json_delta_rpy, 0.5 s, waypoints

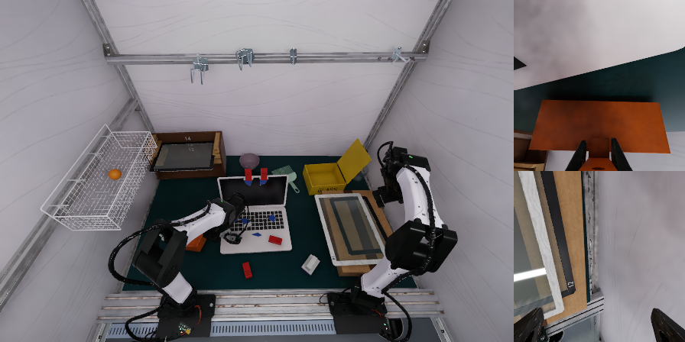R 284 -474 223, -2 -46 -89, -1 -89 46, 92. L 253 252 66, 19 49 -85, -94 35 -1, 22. Camera -134 52 890, 66 0 -75, -1 -100 0

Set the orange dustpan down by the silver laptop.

{"right": {"position": {"x": -0.2, "y": -0.7, "z": 0.4}, "rotation": {"roll": 0.3, "pitch": -0.1, "yaw": 0.4}}, "left": {"position": {"x": -2.7, "y": 1.2, "z": 0.5}, "rotation": {"roll": 0.3, "pitch": 0.4, "yaw": 0.5}, "grip": 0.21}}
